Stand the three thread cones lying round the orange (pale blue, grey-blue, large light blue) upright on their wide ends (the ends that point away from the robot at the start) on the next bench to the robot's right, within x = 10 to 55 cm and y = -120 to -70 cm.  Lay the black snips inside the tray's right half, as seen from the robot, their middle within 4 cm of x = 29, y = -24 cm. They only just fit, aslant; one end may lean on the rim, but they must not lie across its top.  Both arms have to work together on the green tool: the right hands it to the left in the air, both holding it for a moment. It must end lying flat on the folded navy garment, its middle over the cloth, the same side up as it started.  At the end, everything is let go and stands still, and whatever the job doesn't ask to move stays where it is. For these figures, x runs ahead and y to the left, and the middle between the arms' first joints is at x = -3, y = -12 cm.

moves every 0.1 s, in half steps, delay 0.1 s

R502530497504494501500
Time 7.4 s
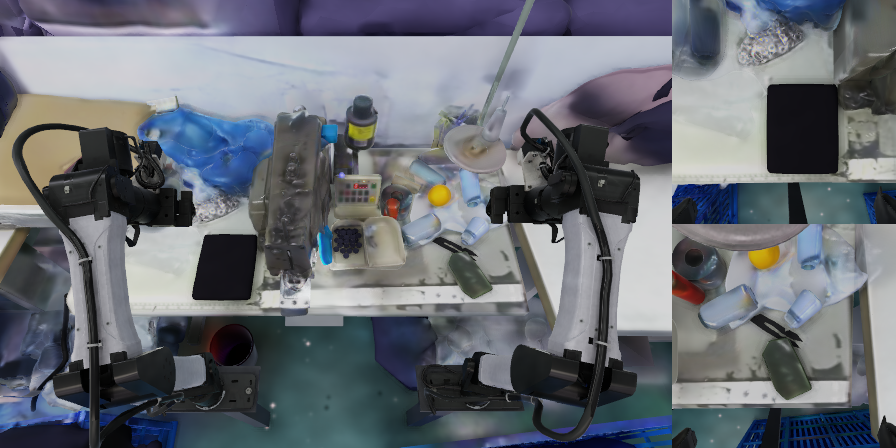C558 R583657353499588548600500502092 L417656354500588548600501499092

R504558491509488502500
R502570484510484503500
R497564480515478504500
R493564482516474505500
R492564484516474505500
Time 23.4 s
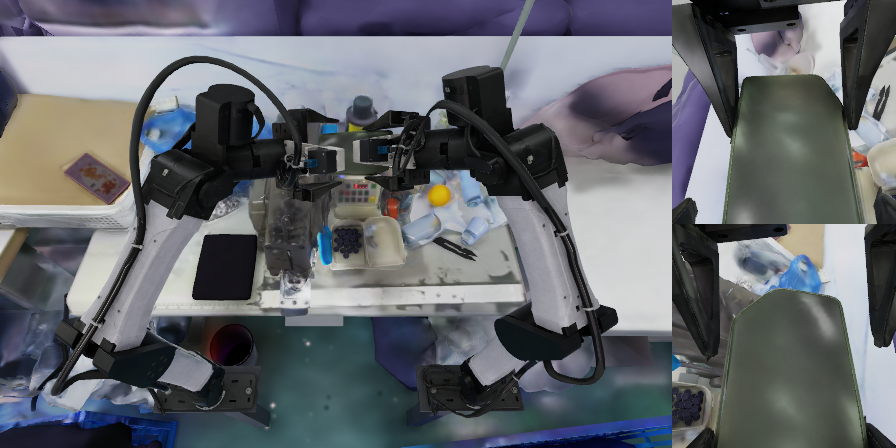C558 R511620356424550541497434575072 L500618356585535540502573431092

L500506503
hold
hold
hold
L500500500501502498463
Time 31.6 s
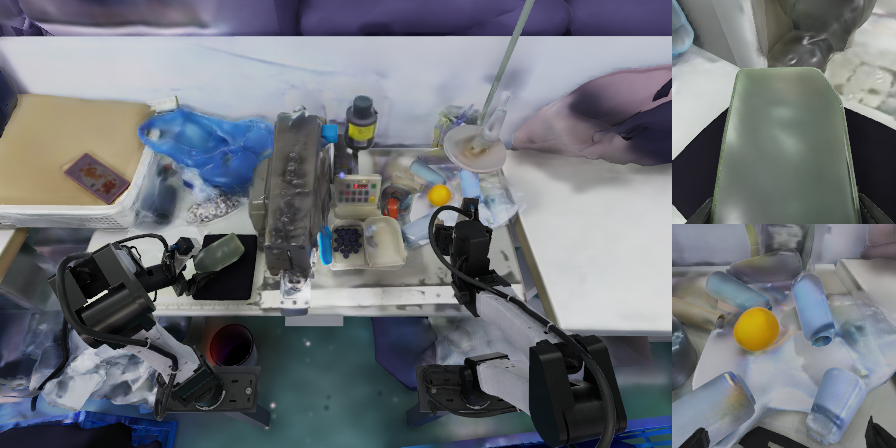C558 R572701373521544587598489481078 L419719357570548553558505419068

R542538507498532509500 L509520484490494490490
R541536506500528507500 L510506487493496490490
R538532503498526506500 L510504487494496491490
R534526501499524504500 L510504487496496489490
R532522501499522504500 L510504487496496489490
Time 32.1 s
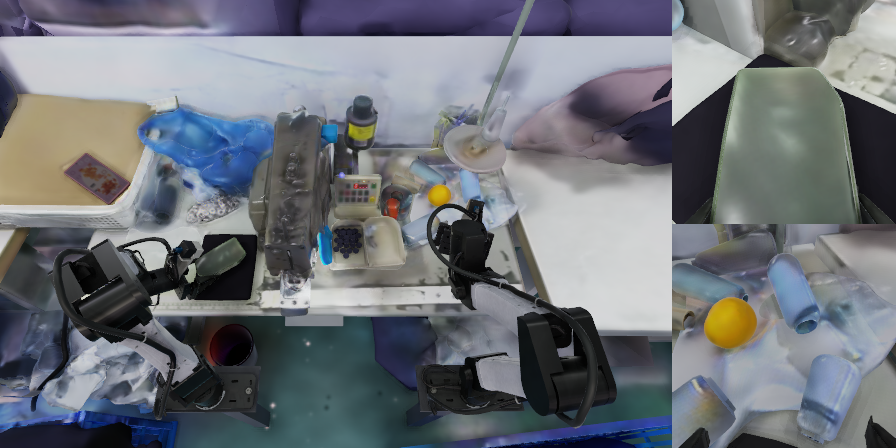C558 R577707374529547583595494470078 L419723356570549552559502419068

R530520503499520504500 L507502490496496492490
R530520503500520503500 L506500495498498493490
R529516505500520503500 L504498498
R525512504500518500500
R523506502500514500500
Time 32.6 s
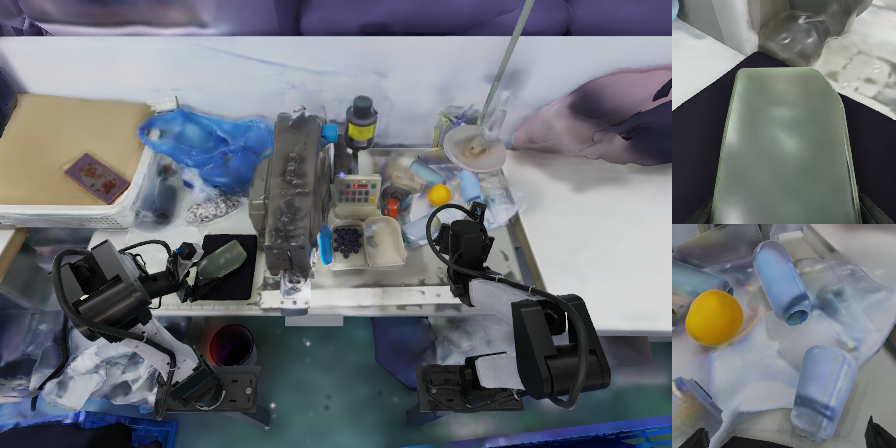C558 R579711375533549581593496465078 L420724355570548552560498420068

R520500503503512500500
R519498504503512500500
R518498503503512500500
R518498503501512498500
R515496504501510498500
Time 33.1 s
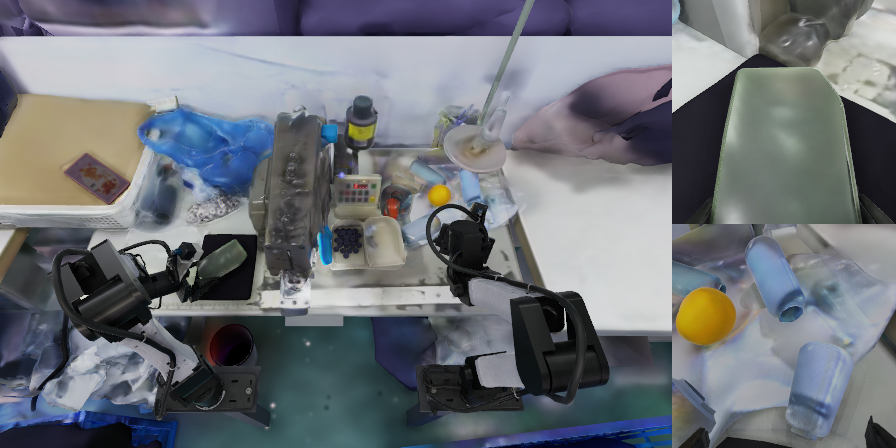C558 R580712375535549580592496462078 L420723355571548552560498420068

R511494506503506500500
R505492506
R501492506
R499494504
R498498503
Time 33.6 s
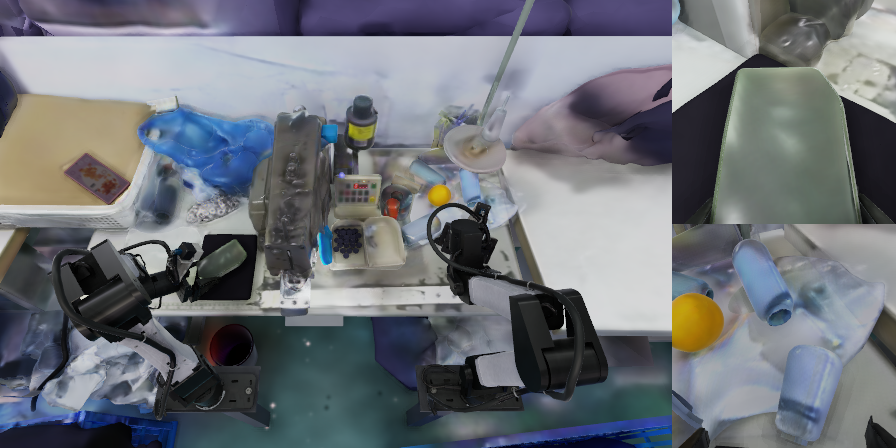C558 R581712375538549579591496459078 L420723355571548552560498420068

hold
hold
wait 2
L500500500502500501525
L500500500502500501525
L500500500500500500516
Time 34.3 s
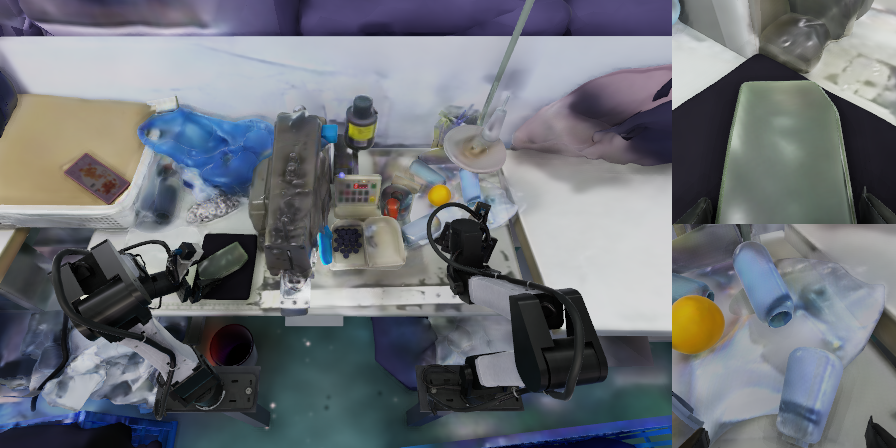C558 R581712375538548579591496459078 L420723355571547552560498420083

hold
hold
hold
R511520508499510504493 L500476503508496493500
R522542517498522509493 L501450508516494485500
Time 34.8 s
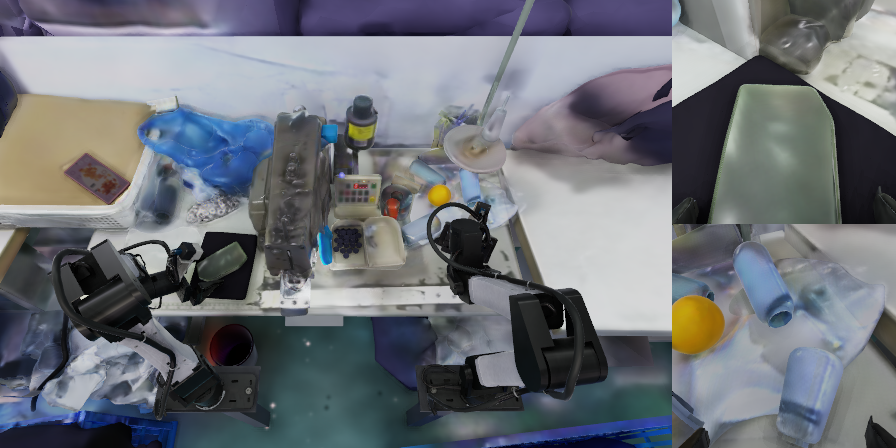C558 R581712375538548579591497458077 L420723355571547553560498420091

R531552519496528512500 L493424502522488481500
R536550515498532513500 L485404496524482481500
R535536514502530511500 L480400497525482484500
R525522506504522508500 L488428499518488489500
R522520504502520507500 L491442496515490494500
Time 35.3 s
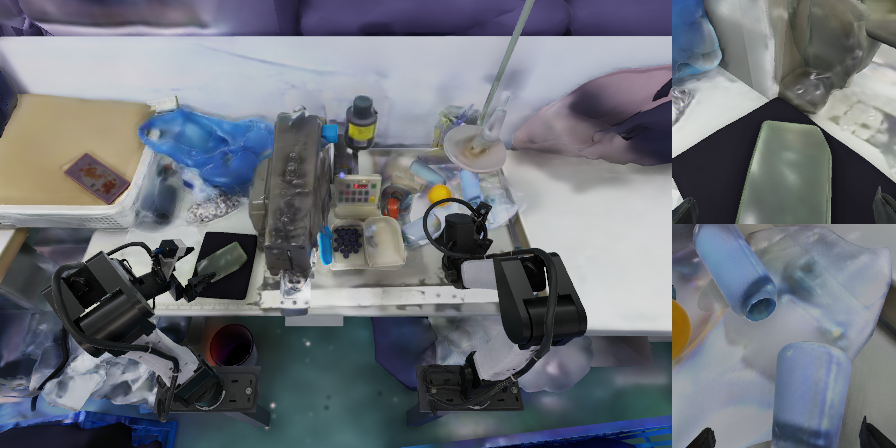C558 R585721380545553572584501446072 L417711354570533564568498427091

R521518506501518506500 L490446490511490496500
R521520506501516506500 L490444487511488496500
R519520502500514503500 L493452490510490497500
R517518500500514503500 L497460490508492499500
R516514499499512502500 L500468490505494496500
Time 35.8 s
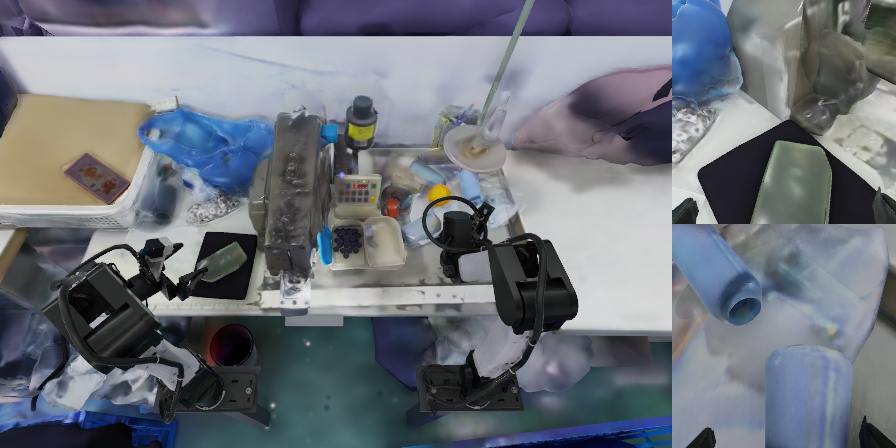C558 R587725382549554568580505440072 L415702353566527571573500432091

R516510499499510502500 L500474490502494497500
R514512498499510502500 L499476492502496497500
R515514496499510502500 L499474492502496497500
R514516495497510500500 L498474493506496499500
R514512495497508500500 L497476498508496503500
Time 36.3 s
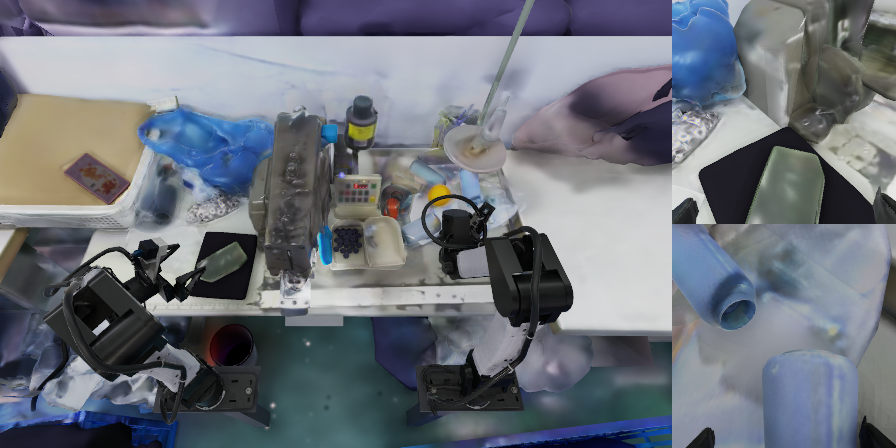C558 R588727384550555567577507437072 L414699351564524573576496435091

R512508494498506499500 L498478499506498505500
R512506491498506499500 L500484500
R510506490 L500488500
R510506490 L500490500
R509506492 L500490500
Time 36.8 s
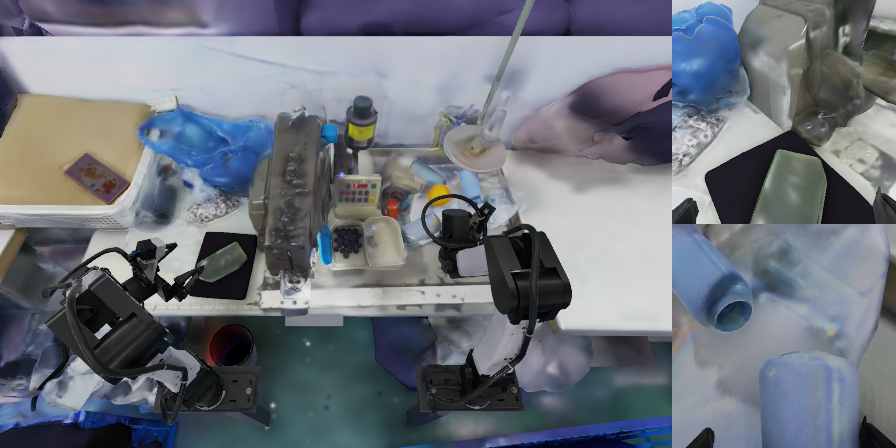C558 R589727384551555566576507435072 L414697351563523574576499435091

R509506492 L500490500
R506506492 L500494500
R505504494
R502504494
R501506496
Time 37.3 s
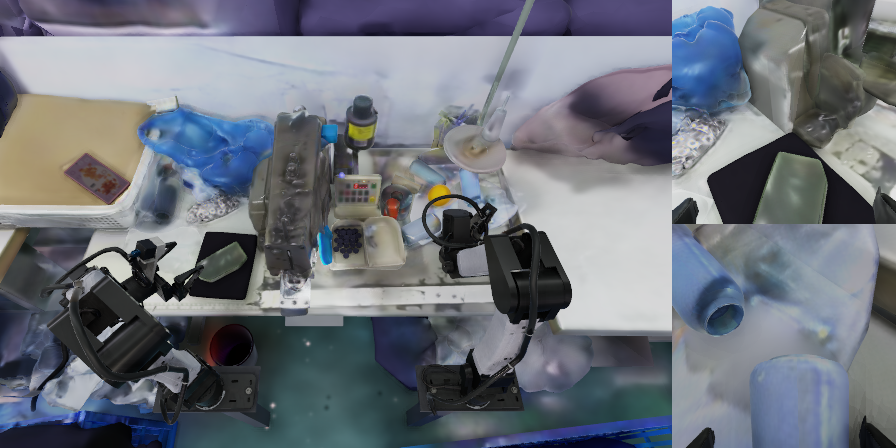C558 R590727384553554565575507434072 L414696351563523574576500435091

R499506494
R499504494
R499504494
R500504497
R500502497
R500502497
R500502497
hold
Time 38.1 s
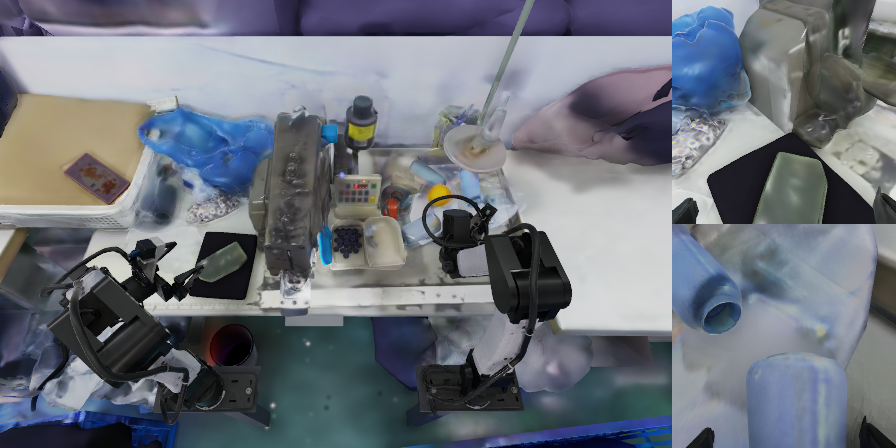C558 R590727383553555565575506434072 L414696351563523574576500436091

hold
hold
R500500500500500500460
R500500500500500500460
R500500500500500500481
R500500500500498500487
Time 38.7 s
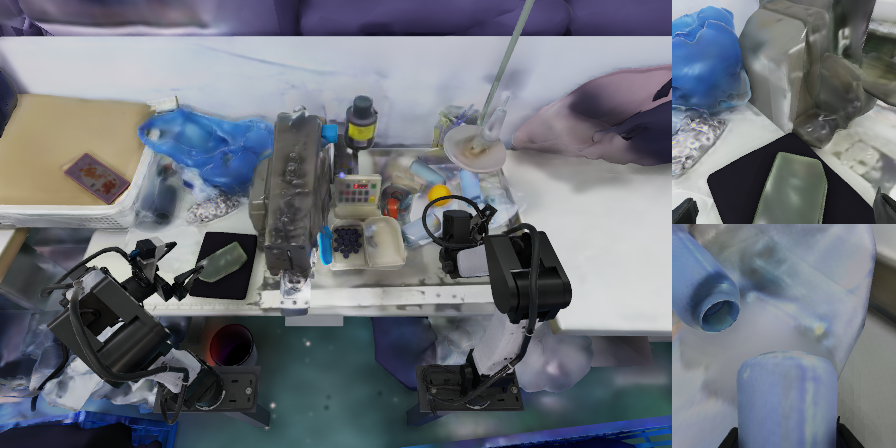C558 R590728383553555565575506434045 L414696351563523574576500436091

R500500500500498500487
R500500500500498500487
R504480501503500500490
R509458502504500501490
R519442492497496500490
R527428488490490500490
R529422485484482501490
R528424486480476500490
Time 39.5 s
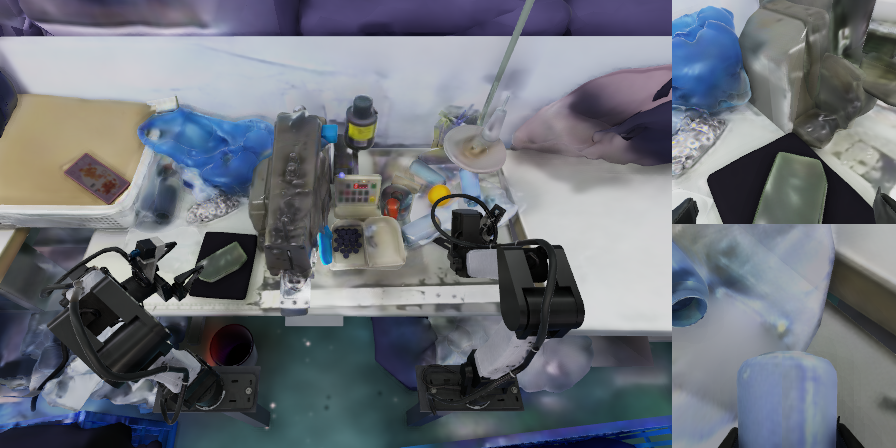C558 R594725376553562557574498433045 L414696351563523574576500436091

R529426495480470500490
R531428499478468499490
R534434498476466499490
R538438499474466501490
R549432502476464502490
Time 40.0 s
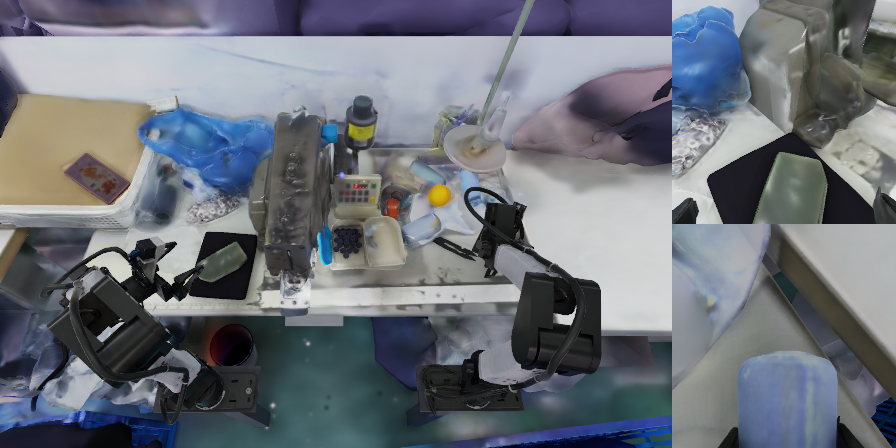C558 R604720366545578542581483444045 L414696351563523574576500436091

R555426504477464500490
R540432517491468498490
R544438515490468497490
R552448501480468500490
R547454508486474499490
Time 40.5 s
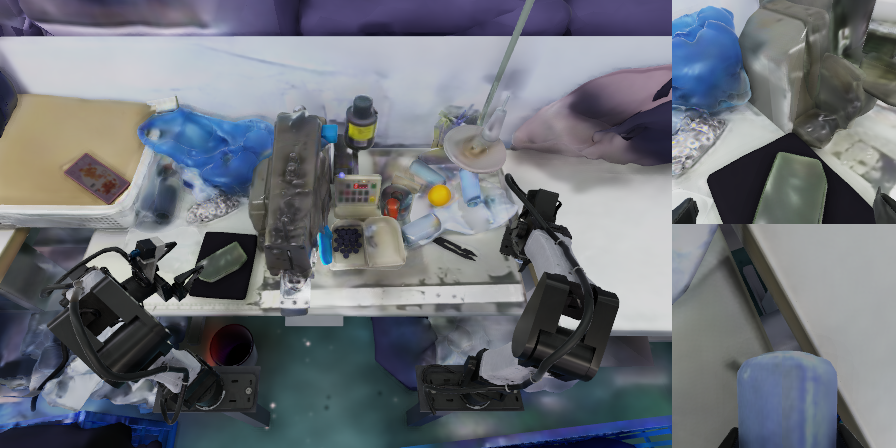C558 R614713360537588530589476460045 L414696351563523574576500436091

R553460510484470498490
R557464501477468500490
R551468506484474498490
R558468506482472497490
R564470498476470499490
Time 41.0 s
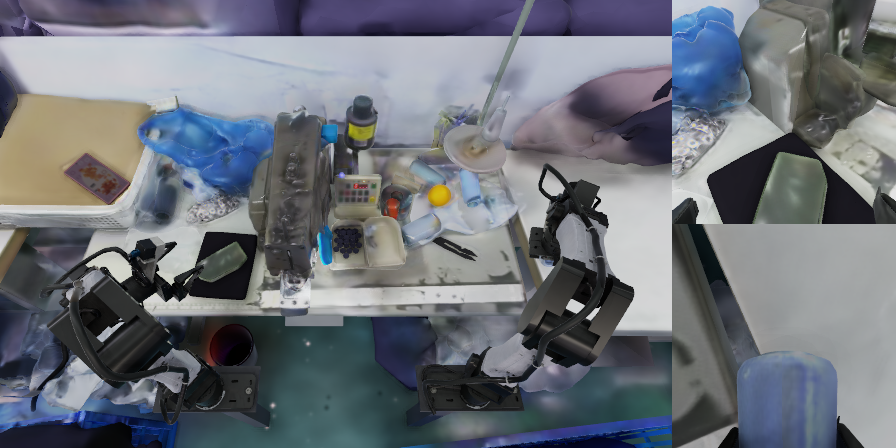C558 R625709355532593517593473475045 L414696351563523574576500436091

R559474502484474498490
R564476498482472497490
R567474491476470499490
R564476498481476498490
R570478493478474496490
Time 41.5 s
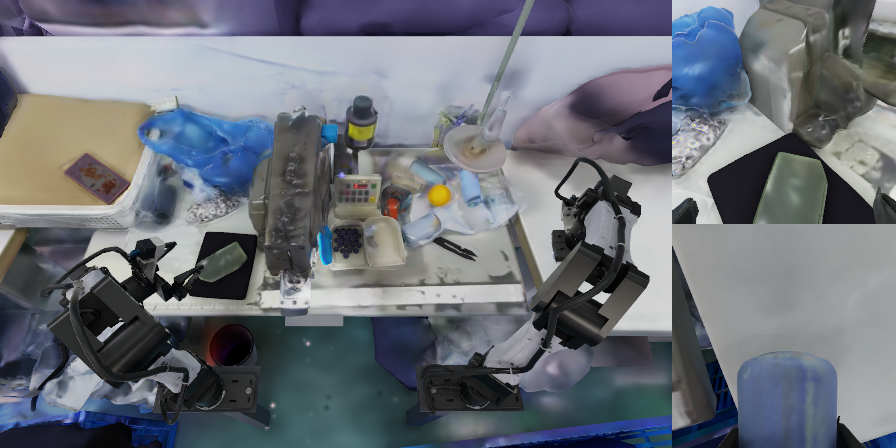C558 R636707350527596503596474492045 L414696351563523574576500436091

R574478485474472498490
R567478491479476494490
R572480487476474495490
R576480482472472497490
R568482489478476496490
